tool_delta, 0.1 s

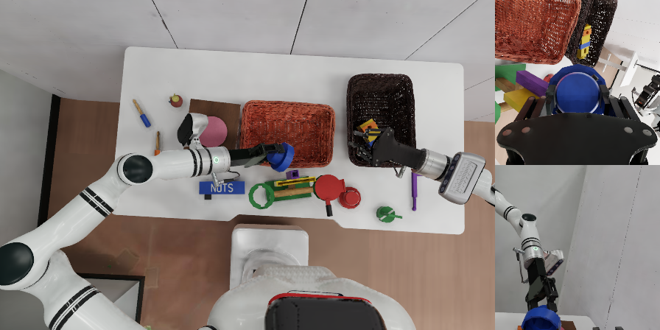R 243 622 107, -93 9 35, 33 -22 92, 19. L 56 684 81, 82 56 15, 50 -81 32, 47. Camera 955, -1 100 8, 100 1 0

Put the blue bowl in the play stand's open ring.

R501501503500501499499 L499520508495498496455
